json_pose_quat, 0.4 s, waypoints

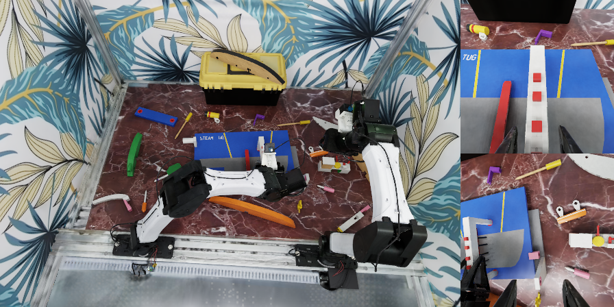R 304 -282 225, 44 21 -87, -2 -97 -25, 41. L 289 -93 105, 84 8 -54, 10 -100 0, 38. Camera -179 10 979, 50 2 -87, 5 -100 1
{"right": {"position": [0.304, -0.282, 0.225], "rotation": [0.118, -0.967, 0.039, -0.222], "gripper": 0.041}, "left": {"position": [0.289, -0.093, 0.105], "rotation": [0.024, -0.877, -0.042, -0.477], "gripper": 0.038}}

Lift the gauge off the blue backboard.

{"right": {"position": [0.304, -0.281, 0.225], "rotation": [0.116, -0.968, 0.041, -0.217], "gripper": 0.042}, "left": {"position": [0.289, -0.091, 0.129], "rotation": [0.025, -0.876, -0.042, -0.481], "gripper": 0.000}}
